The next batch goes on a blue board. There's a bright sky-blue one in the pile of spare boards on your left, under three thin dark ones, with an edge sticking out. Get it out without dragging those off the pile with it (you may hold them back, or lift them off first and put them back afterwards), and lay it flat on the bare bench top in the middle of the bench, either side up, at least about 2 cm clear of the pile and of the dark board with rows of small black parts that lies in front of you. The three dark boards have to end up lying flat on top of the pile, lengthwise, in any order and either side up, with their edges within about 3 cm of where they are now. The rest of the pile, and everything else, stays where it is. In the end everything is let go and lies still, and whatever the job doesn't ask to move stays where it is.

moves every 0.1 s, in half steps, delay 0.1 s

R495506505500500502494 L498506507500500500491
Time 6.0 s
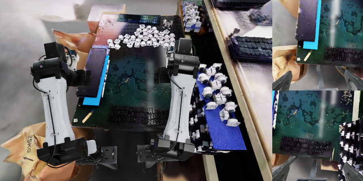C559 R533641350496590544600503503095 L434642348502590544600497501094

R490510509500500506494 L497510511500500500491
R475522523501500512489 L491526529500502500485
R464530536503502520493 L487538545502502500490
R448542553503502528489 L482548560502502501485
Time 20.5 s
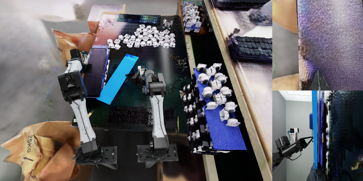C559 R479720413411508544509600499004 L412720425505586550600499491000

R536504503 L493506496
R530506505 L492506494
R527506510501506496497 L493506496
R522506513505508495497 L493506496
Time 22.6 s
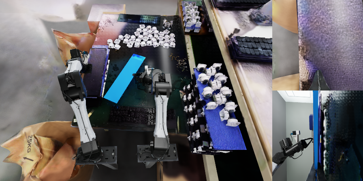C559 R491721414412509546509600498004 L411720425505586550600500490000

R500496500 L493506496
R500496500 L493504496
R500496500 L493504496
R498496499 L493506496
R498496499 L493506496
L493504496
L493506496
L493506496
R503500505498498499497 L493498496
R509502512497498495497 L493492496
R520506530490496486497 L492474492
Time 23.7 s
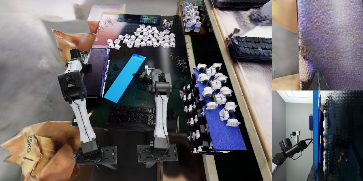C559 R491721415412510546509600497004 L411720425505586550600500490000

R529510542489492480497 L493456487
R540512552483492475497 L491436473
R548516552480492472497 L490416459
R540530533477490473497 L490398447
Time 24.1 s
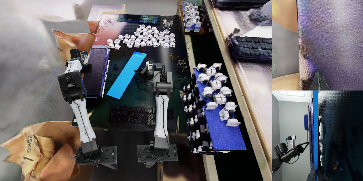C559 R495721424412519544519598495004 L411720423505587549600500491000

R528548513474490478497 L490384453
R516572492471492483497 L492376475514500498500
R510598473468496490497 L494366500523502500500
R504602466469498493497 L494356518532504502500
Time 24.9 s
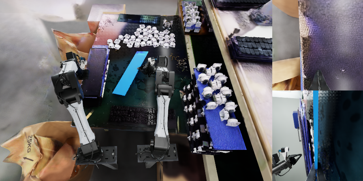C559 R500723430414534538531594487004 L410718405505594533600497493000

R504540491494500500497 L493362545538504503500
R504540491494500500497 L494362547538504505500
R502532493 L494364549540504504500
R503518497 L496364549540504504500
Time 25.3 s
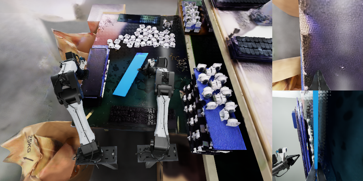C559 R500727429414535537532594485004 L410717404506594533600496493000

R504508499 L495366547540504502500
R502510500 L493362545540502504500
R504512499 L492364550540502504500
R502512500 L494362547540504504500
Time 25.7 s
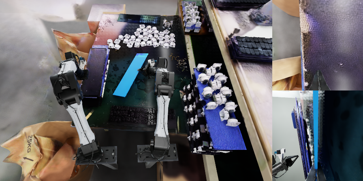C559 R500727429414535537532594485004 L410715403506594533600497493000

R501512498 L495366551540504504500
R501512498 L493366545538504503500
R501512498 L493368545538504503500
R501512498 L495370547538504503500
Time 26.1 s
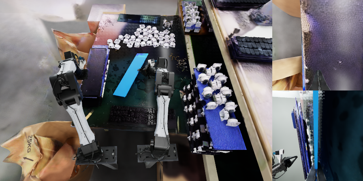C559 R500728429414535537532594485004 L410714402505594533600497493000

R501510498 L496370550540504502500
R500506498 L497372552540504502500
L497372552540504504500
L497374552540504502500
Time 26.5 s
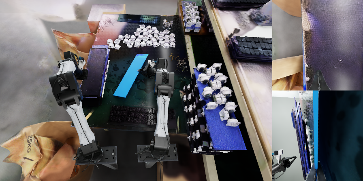C559 R500729429414535537532594485004 L409713402505594533600497493000

L496380550538504503500
L497402544532502502500
L496430534523502502500
L497460521515500502500
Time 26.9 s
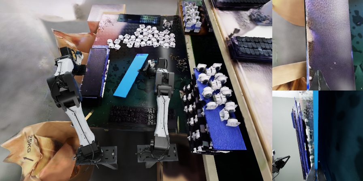C559 R500729429414535537532594485004 L409701407506589544600498492000

L500484508
hold
L501504496
L501504496
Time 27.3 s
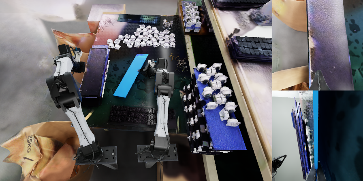C559 R500729429414535537532594485004 L409697409505587549600499491000

L501504496
L501504496
L501504496
L501504496
L501504496
L500504498
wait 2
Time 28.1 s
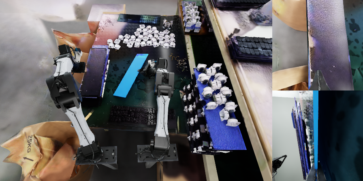C559 R500729429414535537532594485004 L409698409505587549600499491000

R500502498498500500515
R500502498498500500515
R500500498498500500529
R498496500500500500517
R499494502502500500526
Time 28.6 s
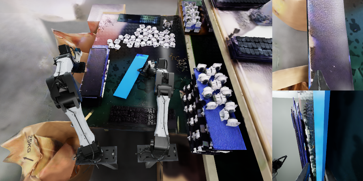C559 R500730429414535536531593483030 L409698409505587549600499492000

R499494502502498500517
R507494502504500499509
R516492504504502499500
R535492508504506499500
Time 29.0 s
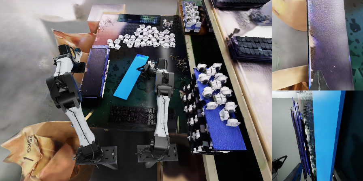C559 R500730428414536536531593482051 L409698409505587549600499492000

R554492509504510499500
R566484508504512499500
R566474506504512499500
R551442499506508499500
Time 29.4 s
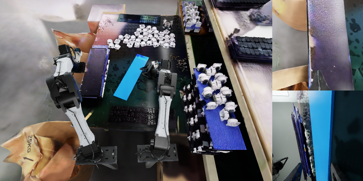C559 R508731429416536540530593480051 L409698409505587549600499492000

R537410492505506497500
R528378489507504496500
R525350494513504495500
R518362499515502494500
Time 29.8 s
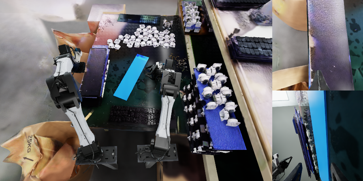C559 R514724426417536542528593475051 L409698409505587549600499492000

R515390500513502495500
R508434500509500496500
R505464495505500497500
R503472497505500497500
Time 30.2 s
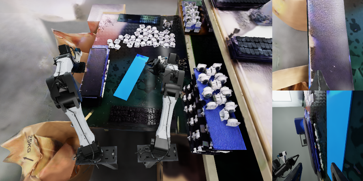C559 R516712426418535544528593478051 L409698409505587549600499492000

R504470501507500496500
R505464505509500496500
R505464505509500496500
R505464505509500496500
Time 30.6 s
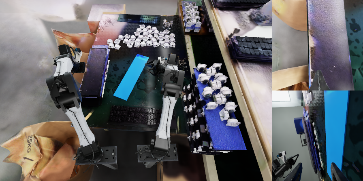C559 R515712425417536544528593477051 L409698409505587549600499492000

R505468505509500496500
R503482503505500497500
hold
R500510498
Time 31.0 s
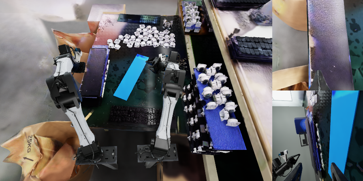C559 R516707426418535545530594482051 L409698409505587549600499492000

R500510498
R498510499
R498508500
R498508500
R498508500
R498508500
R498508500
R500506500
R500506500
R500506500
R500506500
R500506500
R500506500
R500506500
R500506500
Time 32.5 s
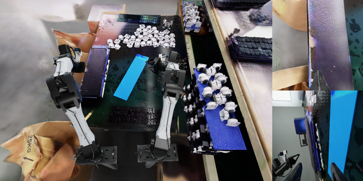C559 R516707426418536545530593481051 L409698409505587549600499492000

hold
hold
hold
hold
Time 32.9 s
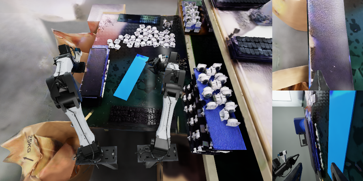C559 R516708426418536545530593480051 L409698409505587549600499492000

done
